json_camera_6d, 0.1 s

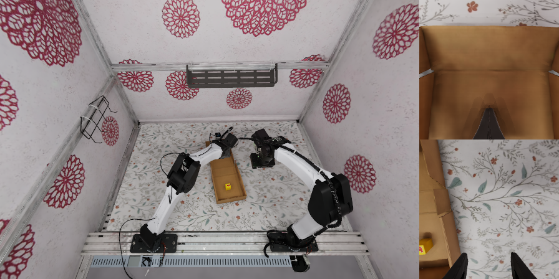R 243 127 868, 1 43 90, 100 -7 2, 49. L 58 83 1058, -6 11 99, 99 -14 8, 0. Camera 891, -2 -63 -78
{"right": {"position": [0.243, 0.127, 0.868], "rotation": [-0.077, -0.902, 0.425, 0.997, -0.074, 0.024], "gripper": 0.049}, "left": {"position": [0.058, 0.083, 1.058], "rotation": [-0.145, -0.985, 0.096, 0.987, -0.138, 0.079], "gripper": 0.000}}

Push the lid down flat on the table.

{"right": {"position": [0.243, 0.127, 0.868], "rotation": [-0.076, -0.902, 0.425, 0.997, -0.073, 0.022], "gripper": 0.050}, "left": {"position": [0.049, 0.075, 1.039], "rotation": [-0.179, -0.970, 0.164, 0.984, -0.178, 0.021], "gripper": 0.000}}
